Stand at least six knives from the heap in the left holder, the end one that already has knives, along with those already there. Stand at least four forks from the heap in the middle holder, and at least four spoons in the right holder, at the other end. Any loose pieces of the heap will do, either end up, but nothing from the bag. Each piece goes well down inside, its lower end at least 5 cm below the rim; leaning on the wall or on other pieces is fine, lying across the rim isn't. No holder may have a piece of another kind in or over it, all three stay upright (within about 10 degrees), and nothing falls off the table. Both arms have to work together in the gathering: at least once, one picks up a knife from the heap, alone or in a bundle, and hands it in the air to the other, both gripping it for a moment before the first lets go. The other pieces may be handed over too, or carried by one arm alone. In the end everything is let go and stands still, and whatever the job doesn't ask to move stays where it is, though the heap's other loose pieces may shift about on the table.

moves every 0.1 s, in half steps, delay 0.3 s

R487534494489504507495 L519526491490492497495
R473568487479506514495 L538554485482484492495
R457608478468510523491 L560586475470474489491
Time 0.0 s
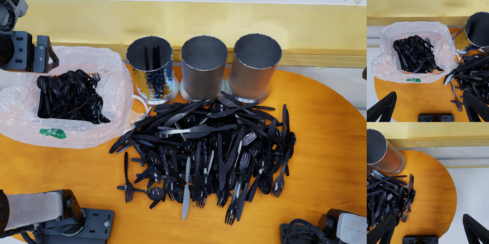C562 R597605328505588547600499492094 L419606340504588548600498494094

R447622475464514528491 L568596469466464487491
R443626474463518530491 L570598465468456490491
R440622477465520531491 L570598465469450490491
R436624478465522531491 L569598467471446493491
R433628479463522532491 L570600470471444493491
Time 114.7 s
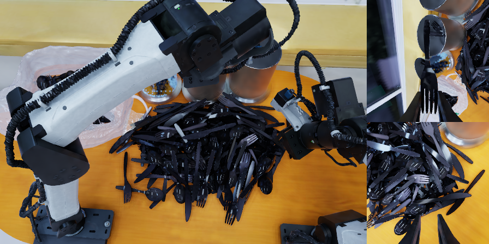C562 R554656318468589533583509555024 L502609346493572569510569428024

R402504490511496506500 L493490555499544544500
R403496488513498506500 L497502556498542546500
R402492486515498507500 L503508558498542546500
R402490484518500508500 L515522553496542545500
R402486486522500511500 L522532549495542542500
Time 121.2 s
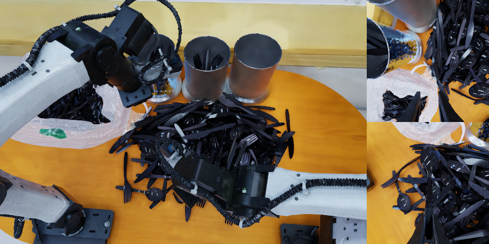C562 R491658298448574543565502576011 L473635340517593532536525410026

R497482501
R497486501
R497492501
hold
hold
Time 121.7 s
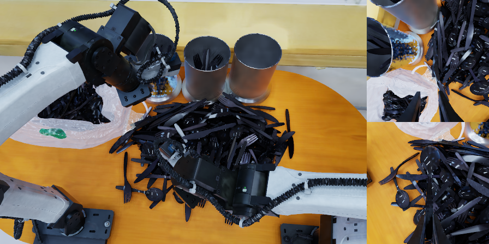C562 R492658297450576542565501576011 L472634340518593533537525411026

hold
R514478521492514506500 L494504500498490499507
R529458541482528509500 L487504502497482497507
R550434562472544516500 L480506498497468495500
R561424565463554518500 L476504497498458493500
R573428563457556518500 L478504491500450492500
R576436557453556517500 L481500486502446492500
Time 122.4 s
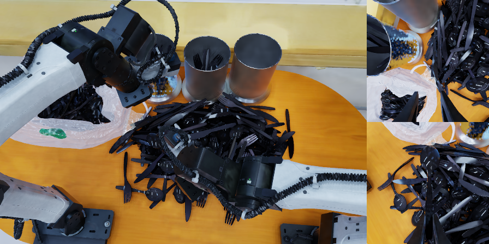C562 R494653302451575544572506570011 L472635340517593533540524412032

R578442552451556516500 L488502479506446494500
R575442549448556517500 L498504474506448495500
R567440548450556520500 L503506470508452496500
R560446548450558520500 L507506471509452497500
R551464550448556517500 L509510465511454497500
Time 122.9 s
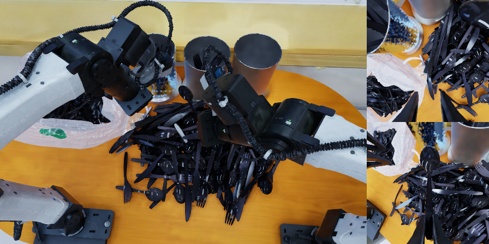C562 R508632321457577547590531532011 L470638336513594533563517425032

R546476548447556517500 L511508464511456497500
R542486547449554515500 L513508464511458497500
R538492546453552517500 L513508464513458498500
R534502544455550517500 L512510462513460498500
R534510544459548518500 L513514460515462498500
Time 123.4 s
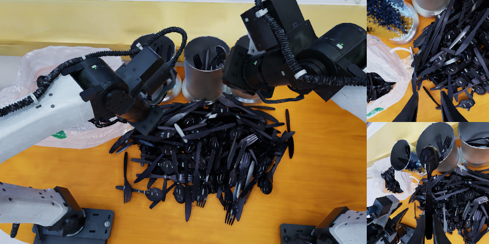C562 R521613337462579548586550487011 L475642326508593535578516440032

R532518546460546521500 L513514460515464498500
R531522548461546523500 L513516460515464498500
R528530551464544527500 L513518460517466499500
R526536552464542527500 L513522460516466501500
R522546551464540527500 L513528460518466502500
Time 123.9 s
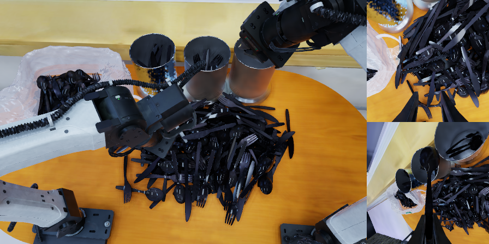C562 R530606349466582547567556451011 L482646315506592538588514454032

R517548552466536527500 L511530459518466502500
R515558547466534527500 L508530461518468502500
R513564544464532527500 L510528461521468500500
R512570543464530527500 L508530461523470501500
R509574545464528527500 L508530461523470499500
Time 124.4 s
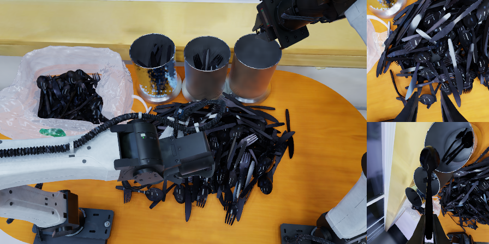C562 R538607360466582545539556427011 L488650302505590543594511467032

R508582540463528526500 L509530463524470497500
R508584542463528526500 L509532463526470496500
R506586540461526525500 L511532464527472494500
R506588540461526525500 L516532463528472490500
R506592533461526525500 L517530466529474486500
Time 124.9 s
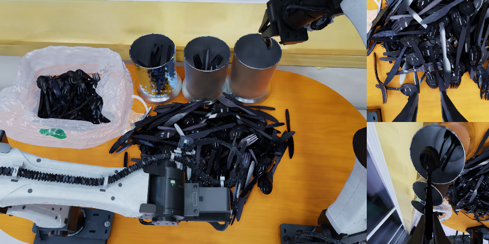C562 R544617367463585538514546412011 L493658290502588547598508480032

R506598527458526527500 L521528467530474484500
R506600527458526527500 L522524471528478484500
R506604527458526527500 L522520476528480486500
R506602527461524525500 L515506492524486489500
R504592526464522527500 L508494507521492494500
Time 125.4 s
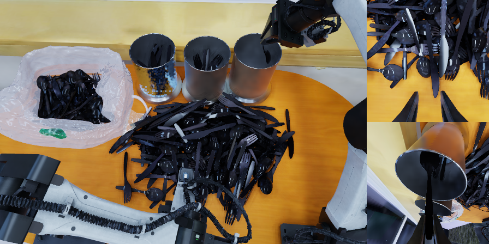C562 R548629374458586529492528404011 L496668278500584554600504494032

R496566520475514519500 L503486516520496498500
R489546513484508516500 L502484520518498502500
R486530506490502512500 L501484517518500503500
R484528503491500510500 L501486517517502505500
R487528502491498508500 L497488516515502507500
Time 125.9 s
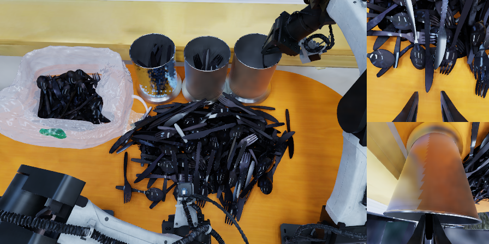C562 R552642377453586519475508403011 L498671274501582557600497503032

R487530502491498508500 L489492513513502511500
R489530501492498506500 L486492510510502509500
R494524500492500504500 L487494507506502508500
R496514499 L491496503
R497506497 L494500500
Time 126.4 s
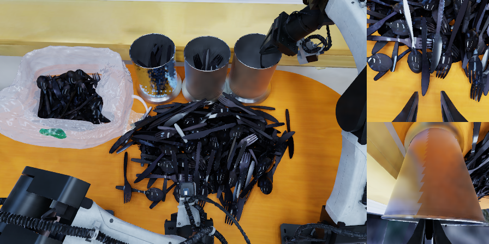C562 R550643378450585518474506403011 L500670276502578562600496503032

R499504497
R499504497
R499504496
R501504496
R501504496
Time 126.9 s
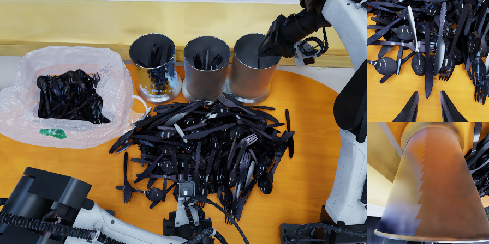C562 R550645378449584517474503403011 L498669276500577564600499502032

R501504496
R499504497
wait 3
R503500499501500498514 L499522504499500489500
R503500499501500498512 L498542508498500479500
R502498501501500498507 L500556513498500472500
R502496501 L517552512498502466500
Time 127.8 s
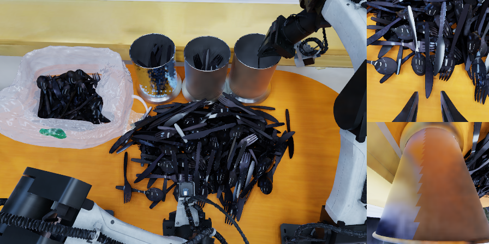C562 R550646378449584516474503403013 L498669276500577564600499502032

R504478495512488495500 L537536508496502465500
R506462489522478490500 L542526507498500468500
R508446480530468484500 L540514506498500474500
R513430473537462482500 L529512509499500483500
R517414466546456479500 L520508510500500487500
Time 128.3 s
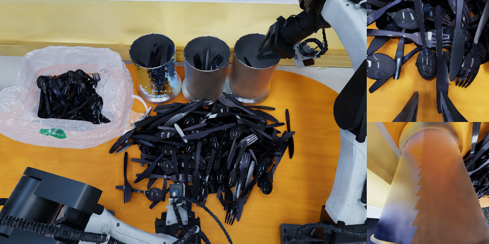C562 R550646378449585516475503403023 L494680278504577564600494502032

R518408462550450476500 L513506511500500492500
R521416454553444473500 L512506510500500492500
R524424451554440469500 L512506510500500492500
R528440444551436466500 L512504510500500492495
R531446447553434464500 L510506509500500494495
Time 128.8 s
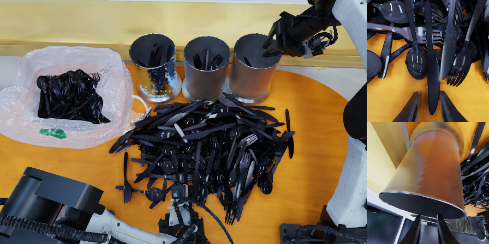C562 R551637374451585521498523403023 L497681278509577563599488501032

R536456446556432463500 L508506507498498493491
R538466445556432461500 L508504502497498495491
R541472450556430461500 L507504498495498494491
R545476456557430459500 L506504495495500496491
R547486456557430459500 L504504493495500496492
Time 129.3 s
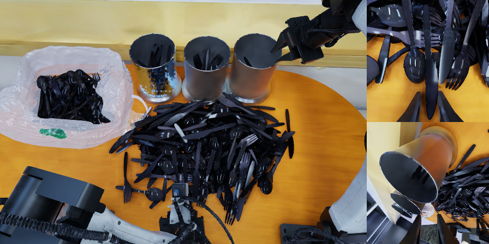C562 R555631361456586524537542417023 L498681279510576565599486500023

R549492452556430457500 L504504493494500498493
R549494452556430457500 L502492492494500498495
R547494456556430455500 L502484494494500498495
R545496457556430455500 L502454492494500498506
R545498457556430455500 L504424493494500498500
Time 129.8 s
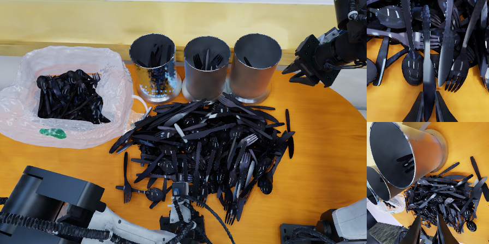C562 R561633348461588528573548451023 L498681280511575565599485500017

R545498457557430453500 L502394492
R544496459557430453500 L500376494
R542498461555432450500 L488406498500500506500
R539498462555432450500 L477442501501500511500
R535500467551438451500 L472470502502500513500
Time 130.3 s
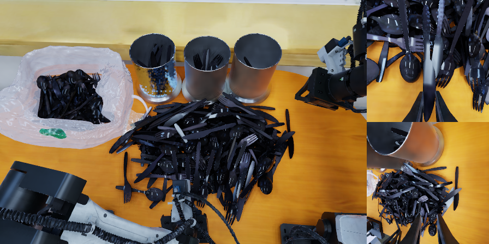C562 R567637335467588535593537496023 L501673279514576563598481501017

R532498472548442454500 L477476501501500511500
R524490491538458466500 L484476499500500508500
R517486505529474475500 L485476500500500506500
R512480516522484484500 L490476499
R510482516518492489500 L492480498
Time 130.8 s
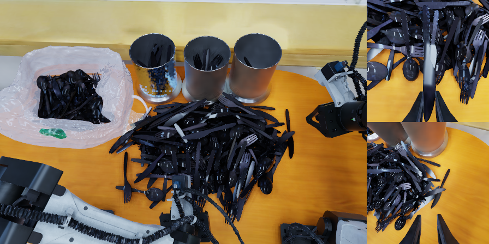C562 R572641324472585544593513535023 L500667279513576563598482501017

R508482513516494490500 L492488498
R509484511515496492500 L494498500
R508486509513498493500 L496502501
R506490506508500496500
R505496504
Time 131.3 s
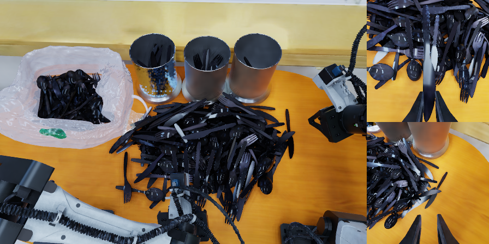C562 R573640325473584547590505544023 L499664279512576563599484501017

hold
hold
hold
hold
L503476524492492498500
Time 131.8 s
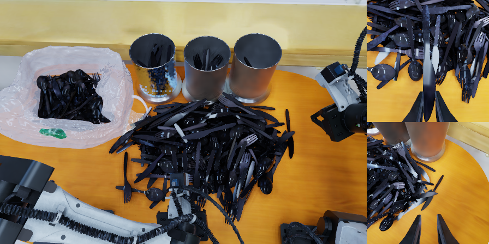C562 R574638325474582551590500545023 L498664279511577563599485501017

L505450550485482495500
L509416578475474492500
L509398593469472492500
L502396595465476491500
L494402592463480492500
L488408586463484491500
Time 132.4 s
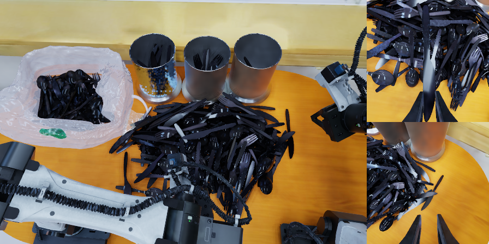C562 R574638325474582551590500545023 L500655288508581558596479516017

L488408584462486486500
L487410582464488480500
L489412582465488477500
L490428579467490477500
L496442574467492477500
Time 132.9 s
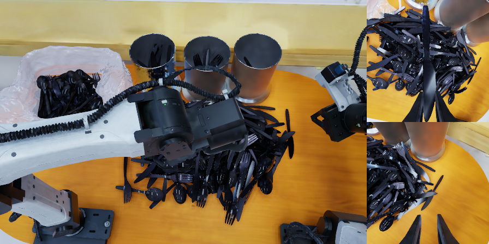C562 R574638325474582551590500545023 L500632312509590542585471543017

L499462571469494478500
L501468571472496475500
L498472573475494471500
L496472579477492468500
L494482586477490466500
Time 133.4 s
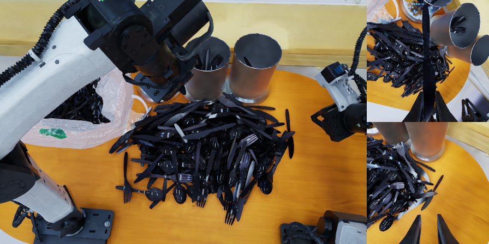C562 R574638326474582551590500545023 L494612331522592532569462561017

L492490592476488463500
L492506592474486463500
L493514590474486463500
L496530585472488464500
L497538583472488464500
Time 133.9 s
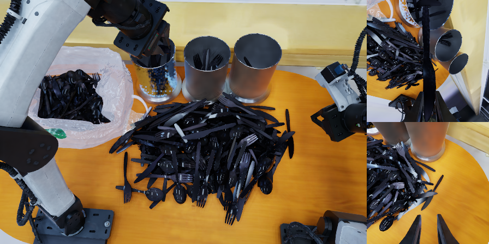C562 R574639326474582551590500544023 L486604349536590526549458576017

L499550577468488463500
L499556575468488463500
L500560573468490463500
L500564573468490463500
L502568568469492465500
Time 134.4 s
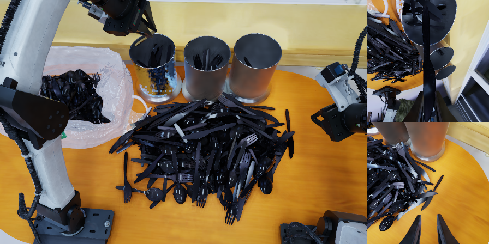C562 R574639326474582551590500544023 L478609364548586517530465589017

L504572562472494468500
L509572553476496476500
L512572548479498479500
L515570545483498482500
L512568542484498484500
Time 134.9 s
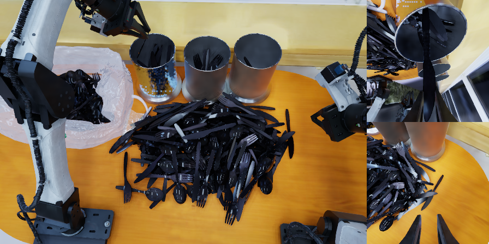C562 R574639326474582551590500544023 L473621375559580506518480596017

L508564540486496485500
L506562542488496486500
L503558543488494484500
L503556545489494482500
L505544537493496483500
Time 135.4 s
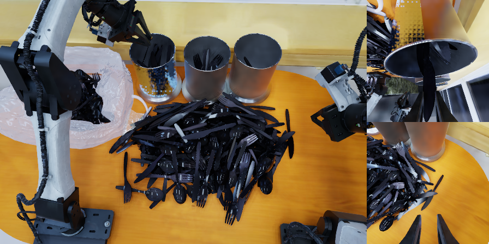C562 R574639326474582551590500544023 L473632379562578498515491598017

L509532530497498484500
L514522523498500487500
L514520521500500487500
L514520521500500487500
L513524519497500489500
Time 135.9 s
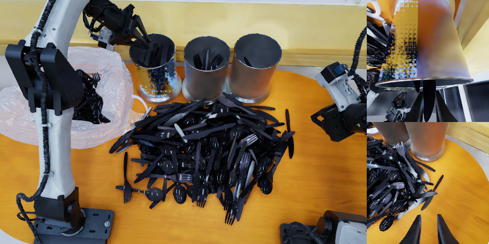C562 R574639326474582551590500544023 L471637382564576496512496599017

L511524518499500491500
L505522516498500493500
L503506511
L500496506
L499490504
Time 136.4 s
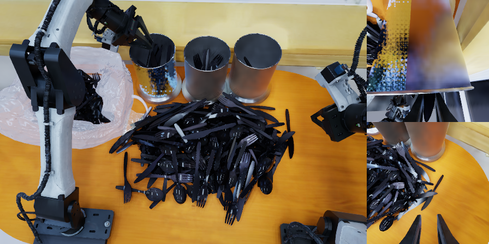C562 R574639326474582551590500544023 L473640384567574495512496599017

L499492502
L500496500
hold
hold
L499500497501500503514
